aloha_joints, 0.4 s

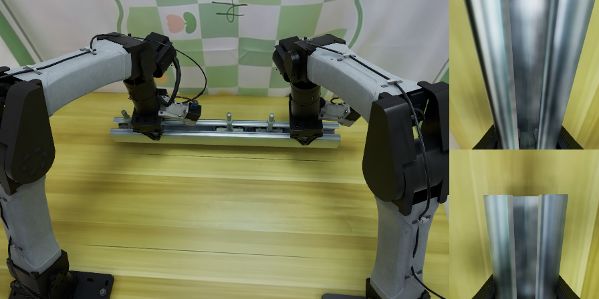R joints 23 122 100 -70 10 112, 378 -181 64, 3 -17 -98, -100 -2 -2, 53. L joints -20 117 92 -64 -1 68, 368 174 62, 3 1 -100, -100 -3 -3, 53. Camera -52 -44 695, 50 7 -86, 9 -100 -3
[-0.357, 2.043, 1.605, -1.112, -0.015, 1.182, 0.57, 0.405, 2.128, 1.738, -1.226, 0.174, 1.955, 0.57]

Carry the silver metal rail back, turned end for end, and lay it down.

[-0.349, 2.086, 1.556, -1.049, -0.009, 1.217, 0.13, 0.400, 2.154, 1.688, -1.145, 0.163, 1.980, 0.13]
